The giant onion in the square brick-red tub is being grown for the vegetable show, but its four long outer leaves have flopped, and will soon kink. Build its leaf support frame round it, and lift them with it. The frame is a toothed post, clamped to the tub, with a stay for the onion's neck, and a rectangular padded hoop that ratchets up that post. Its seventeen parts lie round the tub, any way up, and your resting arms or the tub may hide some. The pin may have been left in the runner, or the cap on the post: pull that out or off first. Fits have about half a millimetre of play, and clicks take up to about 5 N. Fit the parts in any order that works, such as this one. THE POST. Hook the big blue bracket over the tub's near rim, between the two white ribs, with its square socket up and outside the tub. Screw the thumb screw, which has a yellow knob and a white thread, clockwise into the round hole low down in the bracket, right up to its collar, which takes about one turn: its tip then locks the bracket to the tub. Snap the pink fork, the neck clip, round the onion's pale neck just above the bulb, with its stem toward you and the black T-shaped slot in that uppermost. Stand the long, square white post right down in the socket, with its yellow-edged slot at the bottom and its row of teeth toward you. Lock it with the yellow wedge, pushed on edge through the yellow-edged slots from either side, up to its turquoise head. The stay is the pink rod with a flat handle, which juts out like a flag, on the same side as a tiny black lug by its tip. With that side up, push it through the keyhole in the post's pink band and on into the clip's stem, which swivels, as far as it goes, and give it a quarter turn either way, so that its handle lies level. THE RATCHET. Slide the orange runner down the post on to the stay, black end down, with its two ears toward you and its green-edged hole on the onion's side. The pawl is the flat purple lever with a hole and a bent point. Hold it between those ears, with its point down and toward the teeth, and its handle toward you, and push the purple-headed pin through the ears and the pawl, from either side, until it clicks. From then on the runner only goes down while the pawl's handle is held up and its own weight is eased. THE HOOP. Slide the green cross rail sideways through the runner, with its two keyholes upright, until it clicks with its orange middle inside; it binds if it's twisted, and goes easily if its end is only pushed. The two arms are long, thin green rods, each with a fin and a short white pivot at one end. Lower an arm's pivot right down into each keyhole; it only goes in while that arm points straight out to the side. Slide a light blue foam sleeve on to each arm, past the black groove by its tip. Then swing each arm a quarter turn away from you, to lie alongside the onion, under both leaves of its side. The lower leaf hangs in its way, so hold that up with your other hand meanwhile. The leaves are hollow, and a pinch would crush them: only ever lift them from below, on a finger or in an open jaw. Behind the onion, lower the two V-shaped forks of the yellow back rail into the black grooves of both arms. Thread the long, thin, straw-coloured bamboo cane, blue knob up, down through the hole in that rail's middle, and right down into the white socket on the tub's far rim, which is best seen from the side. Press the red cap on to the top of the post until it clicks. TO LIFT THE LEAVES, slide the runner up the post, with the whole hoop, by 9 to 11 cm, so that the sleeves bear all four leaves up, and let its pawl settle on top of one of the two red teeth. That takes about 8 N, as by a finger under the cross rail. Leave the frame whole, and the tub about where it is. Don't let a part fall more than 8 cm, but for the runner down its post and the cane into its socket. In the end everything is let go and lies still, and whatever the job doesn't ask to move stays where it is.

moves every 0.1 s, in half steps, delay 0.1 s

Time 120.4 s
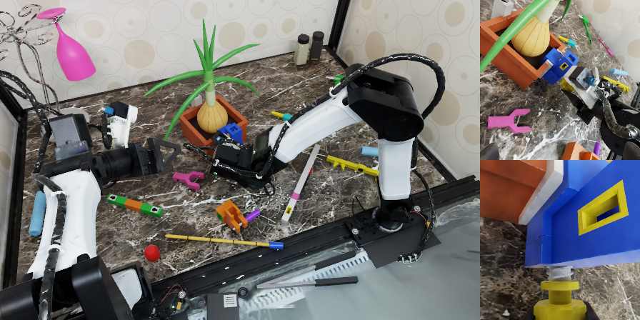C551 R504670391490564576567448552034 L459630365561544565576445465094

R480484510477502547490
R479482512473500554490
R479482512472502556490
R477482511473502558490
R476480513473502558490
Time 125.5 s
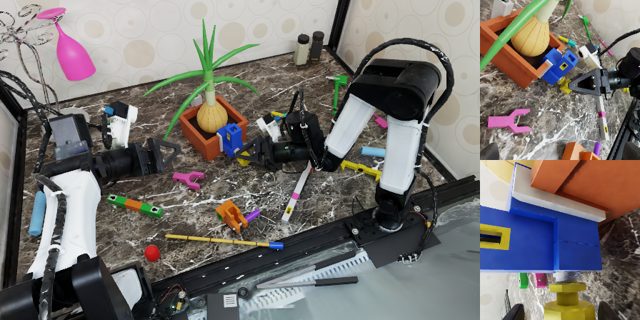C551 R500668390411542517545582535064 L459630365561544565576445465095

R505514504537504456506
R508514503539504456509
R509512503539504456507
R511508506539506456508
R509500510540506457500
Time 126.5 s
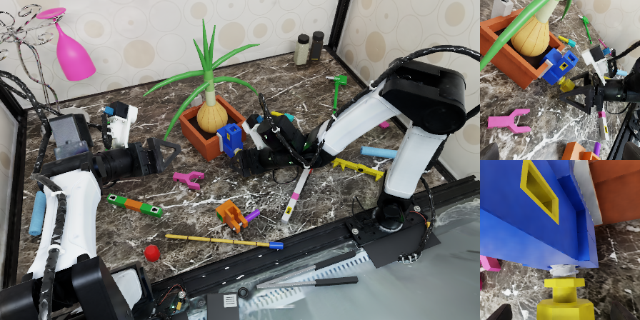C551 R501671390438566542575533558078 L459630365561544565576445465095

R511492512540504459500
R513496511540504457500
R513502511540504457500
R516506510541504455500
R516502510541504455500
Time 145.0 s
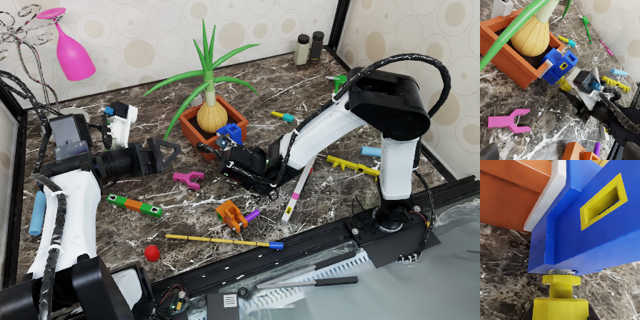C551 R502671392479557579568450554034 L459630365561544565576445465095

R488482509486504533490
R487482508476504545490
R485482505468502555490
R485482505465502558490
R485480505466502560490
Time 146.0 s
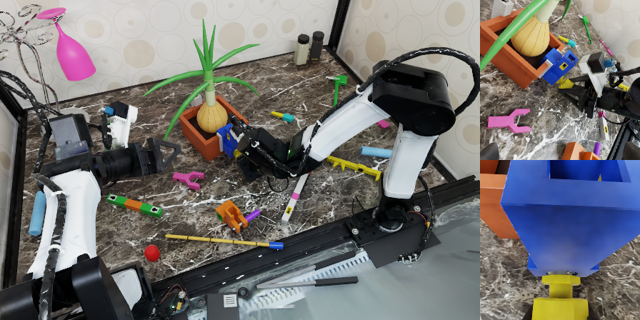C551 R501671392452565558579503561034 L459630365561544565576445465095

R489476507464504560490
R490476509464504560490
R490476509465504558490
R492476510463504557490
R492476510463504557490
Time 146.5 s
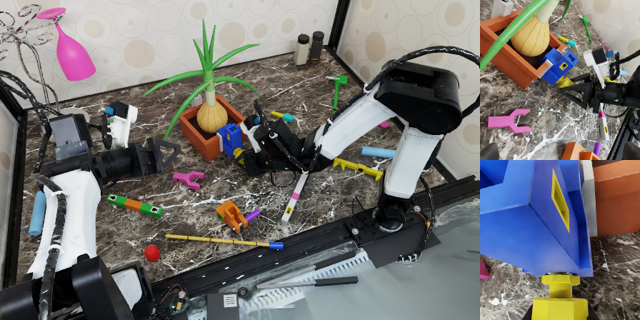C551 R500671391434560545573537557034 L459630365561544565576445465095

R494478511463504557490
R494478511464504555490
R496478511466504556490
R498480512464504553490
R498480512464504553490
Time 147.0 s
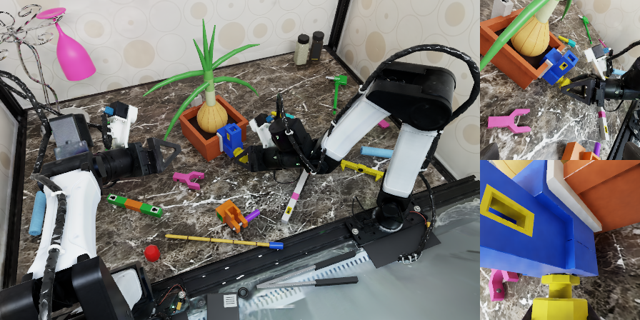C551 R500670391419548534559566546034 L459630365561544565576445465095

R500480513464504553490
R500482513463504553490
R501486509470504538490
R502490505477502524490
R505492504485502514490
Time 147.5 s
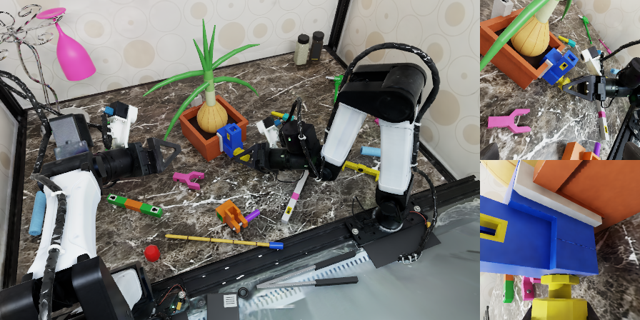C551 R499670391411536527544583534034 L459630365561544565576445465095

R504494506488502509490
R504494506491502507490
R506496506492502506490
R506496506494502506490
R506496506494502506490
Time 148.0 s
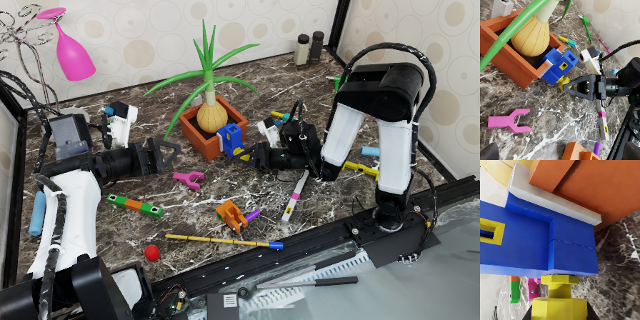C551 R499669391410534526541585531034 L459630365561544565576445465095

R506496506496502505490
R504496506
R504498506
R504498506
R504498506
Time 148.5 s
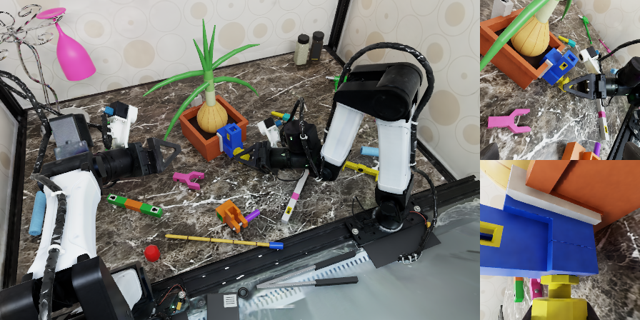C551 R499669391409534525540587530034 L459630365561544565576445465095

R504498506
R505498504
R505498504
R505498504
R504500506
R505500504
R500498500
R495500496500500500490
R495500496500500500524
R494500498500500500523
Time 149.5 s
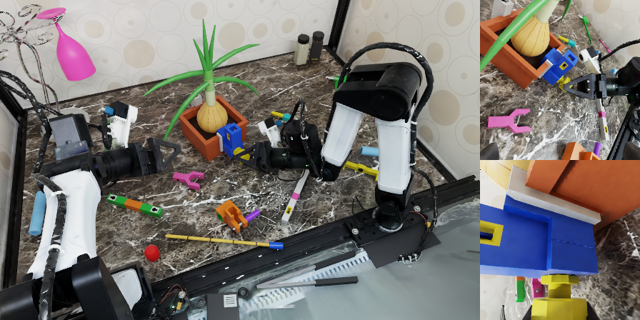C551 R499669391409533525540587529035 L459630365561544565576445465095

R495500496500498500520
R490500486500492500500
R488500479498490499500
R487500476498488499500
R490502480502490494500
R491502482508490488500
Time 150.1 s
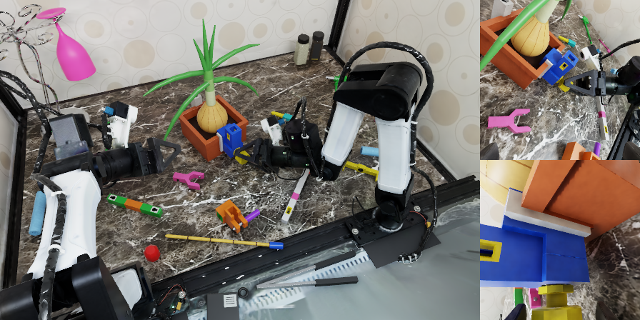C551 R500670393411534529542586528055 L459630365561544565576445465095

R492500487519492477508
R493494491528494469508
R494494498532496462510
R502502501532498456506
R506512502534500452509
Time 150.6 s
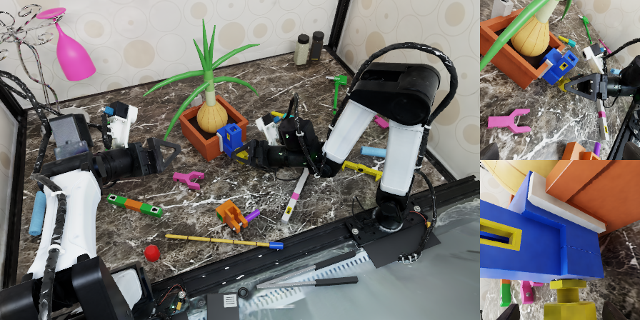C551 R499668392415542532552575540068 L459630365561544565576445465095

R510514501534500450507
R510514501534500450507
R509508503534500450500
R509504503534500452500
R509502503535500453500
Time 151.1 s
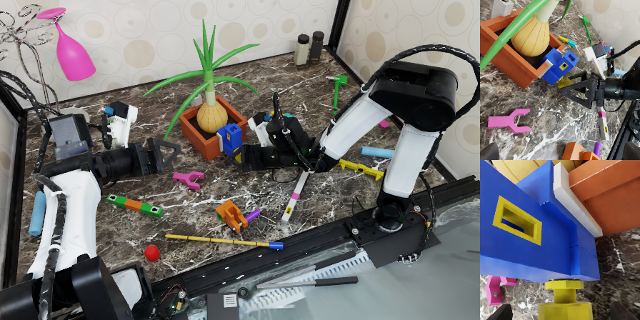C551 R499670392430557542571547553077 L459630365561544565576445465095

R511502504535500453500
R511498504535500453500
R511496506535502455500
R511496506535502455500
R513498506535502453500
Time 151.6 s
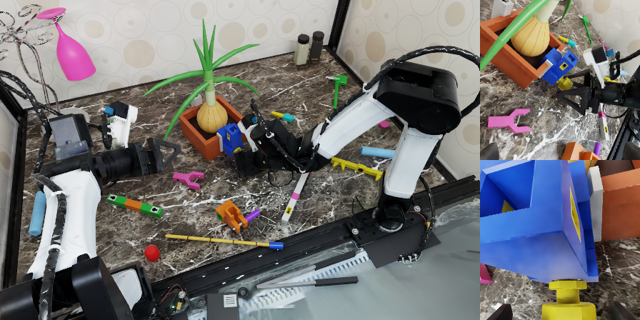C551 R499669392443563553578520560077 L459630365561544565576445465095

R514504507534502450500
R517508506535502449500
R518508504535502449500
R518504504535502449500
R517502506534502450500
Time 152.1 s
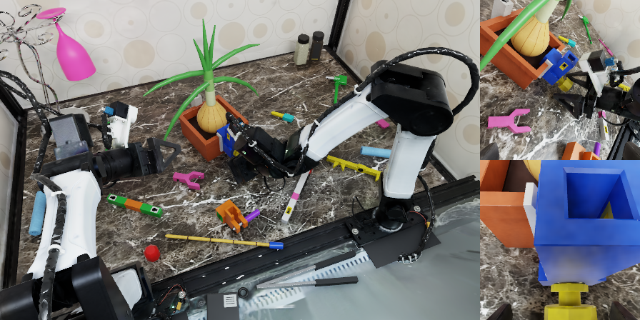C551 R499670392459563566579488560078 L459630365561544565576445465095

R517500506534502450500
R517498506534502450500
R516498503530502456500
R516496503526502461500
R516496503519502471460
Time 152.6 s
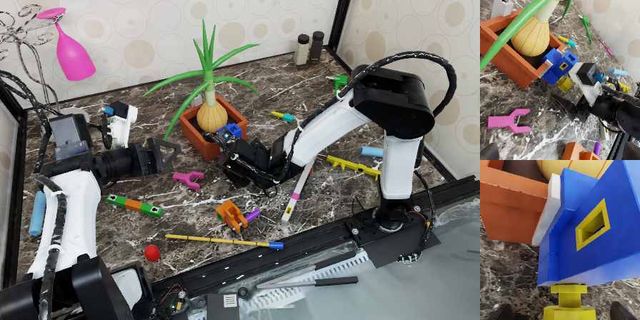C551 R500670393474558577573460556078 L459630365561544565576445465095

R512494502514502479460
R511494500509500486460
R505496498506500489462
R504498495505498491467
R504496495503498491468
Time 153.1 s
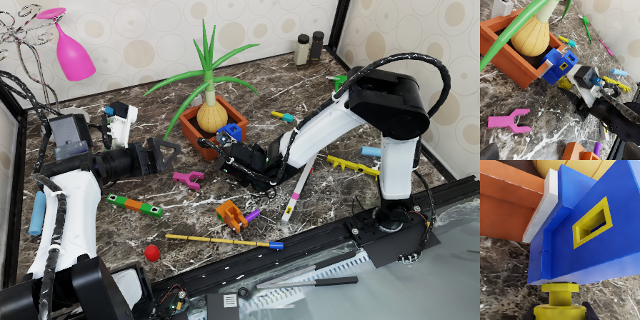C551 R501670393478556580571453553034 L459630365561544565576445465095

R501498496503498492468
R500494500499500504490
R496490505495502515490
R494490504490502522490
R494490504486502527490
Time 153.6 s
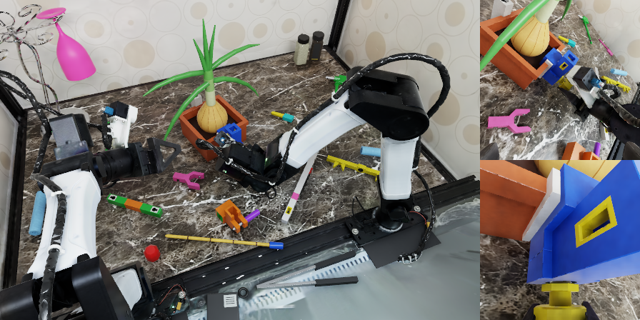C551 R501670393478556580570452553034 L459630365561544565576445465095

R493490502481500529490
R494490500481500531490
R492490499480500533490
R492490499480500533490
R494488500478500533490
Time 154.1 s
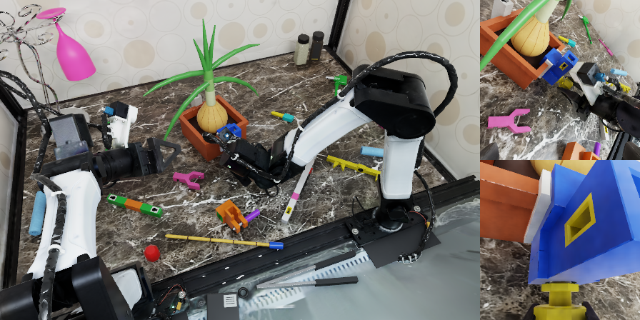C551 R501670393472559576574464556034 L459630365561544565576445465095

R491488501477500534490
R494488500482500528490
R493488502488500523490
R494488500492500518490
R494488500492500516490
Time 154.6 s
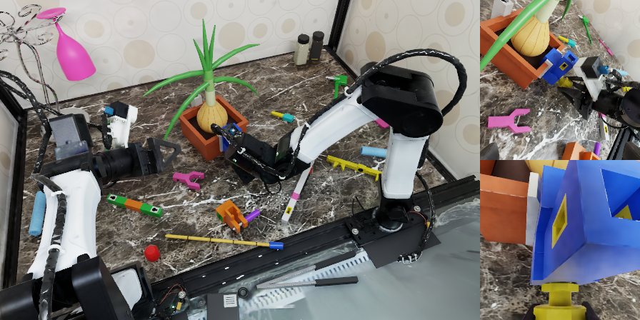C551 R501670393468562572577473558034 L459630365561544565576445465095

R496488501492500516490
R494488500493500514490
R494488500495500513490
R495490502497500509490
R495490502499500508490
